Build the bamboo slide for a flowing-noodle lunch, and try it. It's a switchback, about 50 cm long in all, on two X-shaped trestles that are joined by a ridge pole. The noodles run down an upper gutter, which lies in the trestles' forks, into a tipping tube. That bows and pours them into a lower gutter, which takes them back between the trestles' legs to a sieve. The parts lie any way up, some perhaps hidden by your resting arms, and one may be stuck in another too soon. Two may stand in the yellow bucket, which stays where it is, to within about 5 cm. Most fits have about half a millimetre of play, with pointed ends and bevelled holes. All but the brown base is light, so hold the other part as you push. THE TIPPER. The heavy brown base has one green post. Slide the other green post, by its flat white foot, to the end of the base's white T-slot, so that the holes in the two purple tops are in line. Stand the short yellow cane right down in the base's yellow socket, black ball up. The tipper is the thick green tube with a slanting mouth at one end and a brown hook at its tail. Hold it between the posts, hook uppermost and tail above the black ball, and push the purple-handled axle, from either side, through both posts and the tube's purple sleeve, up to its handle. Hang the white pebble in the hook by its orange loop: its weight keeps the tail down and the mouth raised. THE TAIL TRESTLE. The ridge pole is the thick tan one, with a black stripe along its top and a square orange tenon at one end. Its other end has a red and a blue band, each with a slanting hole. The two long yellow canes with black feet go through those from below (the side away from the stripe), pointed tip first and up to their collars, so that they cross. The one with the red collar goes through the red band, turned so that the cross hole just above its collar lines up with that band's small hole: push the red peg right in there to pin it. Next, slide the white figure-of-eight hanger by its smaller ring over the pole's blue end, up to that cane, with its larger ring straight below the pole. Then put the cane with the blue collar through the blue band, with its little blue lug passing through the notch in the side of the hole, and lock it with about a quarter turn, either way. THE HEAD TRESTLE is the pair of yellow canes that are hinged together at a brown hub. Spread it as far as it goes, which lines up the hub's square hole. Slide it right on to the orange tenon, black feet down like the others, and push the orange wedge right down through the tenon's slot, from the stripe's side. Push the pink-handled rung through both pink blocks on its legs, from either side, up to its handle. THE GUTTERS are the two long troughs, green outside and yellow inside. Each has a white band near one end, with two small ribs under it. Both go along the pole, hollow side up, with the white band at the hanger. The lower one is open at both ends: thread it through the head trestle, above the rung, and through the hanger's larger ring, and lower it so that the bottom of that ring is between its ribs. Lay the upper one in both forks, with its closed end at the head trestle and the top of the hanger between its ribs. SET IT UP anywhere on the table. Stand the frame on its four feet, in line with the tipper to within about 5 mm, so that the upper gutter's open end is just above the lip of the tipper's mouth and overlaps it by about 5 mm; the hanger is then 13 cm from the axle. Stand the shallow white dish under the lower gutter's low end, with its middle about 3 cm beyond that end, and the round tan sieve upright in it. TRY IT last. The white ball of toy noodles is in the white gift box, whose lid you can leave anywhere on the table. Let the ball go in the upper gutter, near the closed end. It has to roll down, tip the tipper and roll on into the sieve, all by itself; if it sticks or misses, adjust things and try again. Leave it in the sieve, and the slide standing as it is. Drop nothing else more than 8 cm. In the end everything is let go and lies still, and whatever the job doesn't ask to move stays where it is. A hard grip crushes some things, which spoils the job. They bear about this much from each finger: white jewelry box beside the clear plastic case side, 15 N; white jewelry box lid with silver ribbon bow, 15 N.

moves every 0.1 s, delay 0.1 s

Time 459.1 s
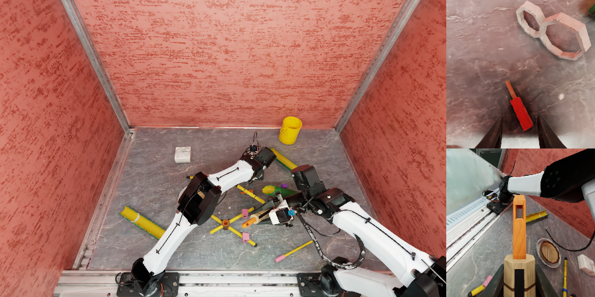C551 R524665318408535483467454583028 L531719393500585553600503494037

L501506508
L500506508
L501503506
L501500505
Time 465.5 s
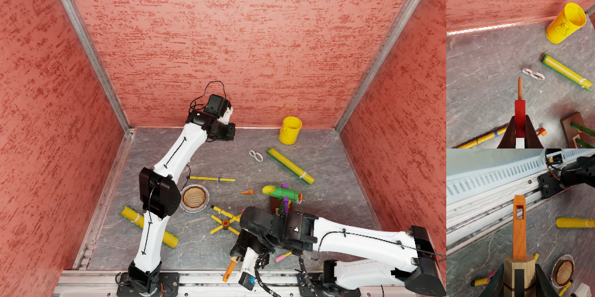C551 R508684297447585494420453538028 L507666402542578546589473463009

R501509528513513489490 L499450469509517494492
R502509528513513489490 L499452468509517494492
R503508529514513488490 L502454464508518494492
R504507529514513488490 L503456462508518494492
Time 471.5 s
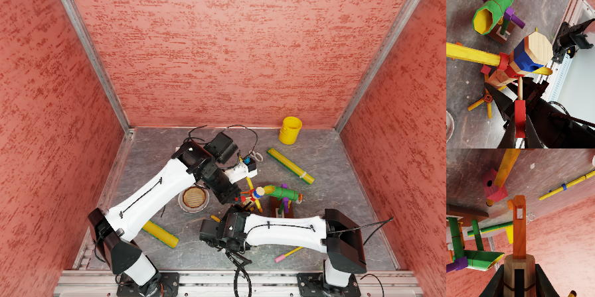C551 R518685337521556580415469543028 L511660328552585491542466416009

L502503502
L502503502
L502503502
L502503502
L502502502
L502502502
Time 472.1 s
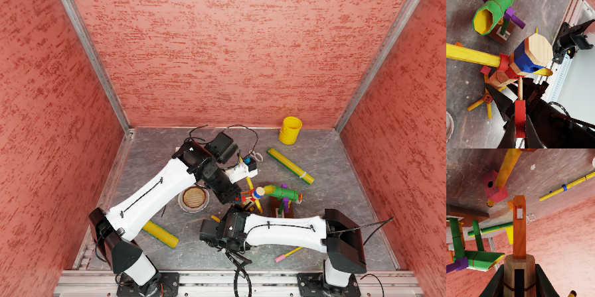C551 R518685337521557580415470544028 L511660328552585491542466416009

L501502502
L501501502
L501501502
L501501502
L501501502
L501501502
L501501502
L501501502
L501501502
L500502503
L499503504
L499504504
L499505504
L499505504
L499505503
L499505503
L499505503
L499505503
L499504502
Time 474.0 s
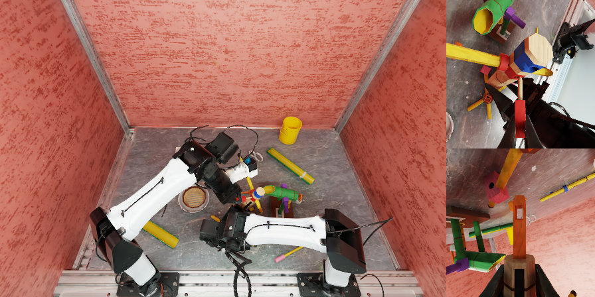C551 R518685337521557579416470544028 L512660328552585491542466416009

L499504502
L499504502
L499505502
L500505503
L498503500
R502502499 L495501498
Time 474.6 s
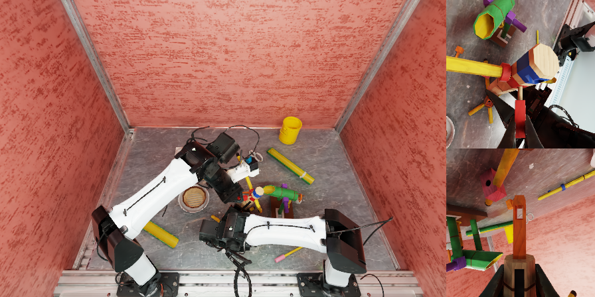C551 R517684337520556581415470542028 L513661329553584492541466416009

R502502499 L494501497
R502502499 L493501497498499502492
R502502499 L494501497498499502492
R502502499 L494501497
R502502499 L494501497
R502502499 L494501497
R502502499 L494501497
R502502499 L495501498
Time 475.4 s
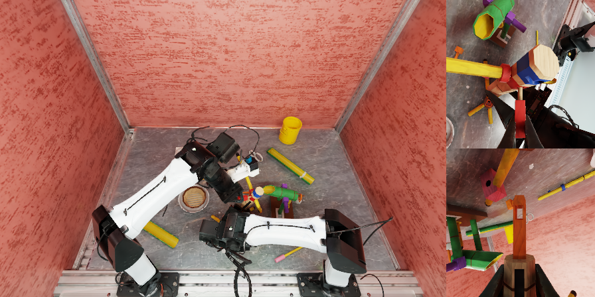C551 R517685337520556580415470543028 L513661329553584491541465416009

R502501500 L496501498
R502500500 L496500499
R502500500 L497500499
L498500499
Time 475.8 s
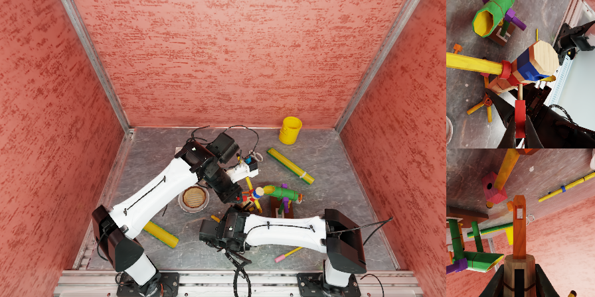C551 R517685337520557580415469543028 L513661329552585490542465416009

R502499501
R502499501
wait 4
L502500499
L505501499500500502492
L507501500
L510502501499500503492
L512502503499500503492
L513503504
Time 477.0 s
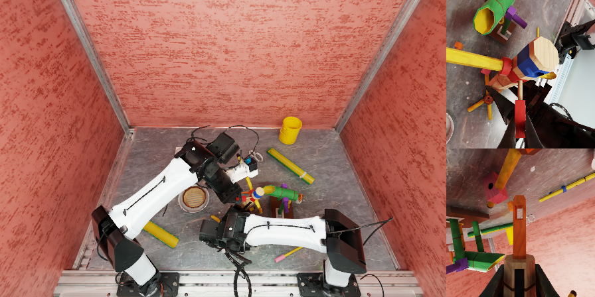C551 R518685337521557580415470544028 L512661329551586491543466416009

L515504505499500501492
R498498501 L517504506499500501492
R498498501 L518504506
R498498501 L517504506
